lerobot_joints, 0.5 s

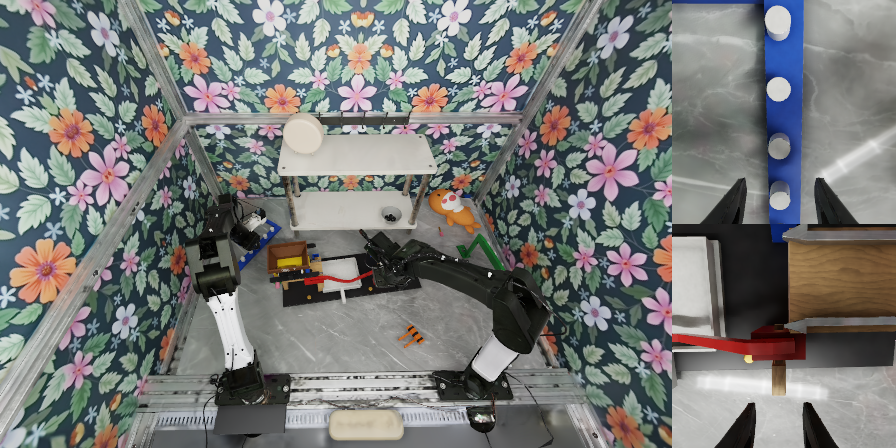R joints 43 98 72 -51 11 35, 290 -86 106, 29 2 -96, 11 -99 2, 33. L joints 14 129 104 -53 13 47, 478 389 49, 23 -16 -96, -57 -82 0, 48. Camera -125 84 908, 63 -1 -78, -2 -100 0
{"right_j1.pos": 42.8, "right_j2.pos": 97.9, "right_j3.pos": 72.3, "right_j4.pos": -50.5, "right_j5.pos": 10.6, "right_j6.pos": 34.7, "right_grip.pos": 35, "left_j1.pos": 14.5, "left_j2.pos": 129.2, "left_j3.pos": 103.6, "left_j4.pos": -52.7, "left_j5.pos": 13.3, "left_j6.pos": 47.0, "left_grip.pos": 51}

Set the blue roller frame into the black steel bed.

{"right_j1.pos": 42.8, "right_j2.pos": 97.9, "right_j3.pos": 72.3, "right_j4.pos": -50.5, "right_j5.pos": 10.6, "right_j6.pos": 34.7, "right_grip.pos": 35, "left_j1.pos": 13.6, "left_j2.pos": 132.1, "left_j3.pos": 102.4, "left_j4.pos": -49.7, "left_j5.pos": 12.1, "left_j6.pos": 45.9, "left_grip.pos": 52}
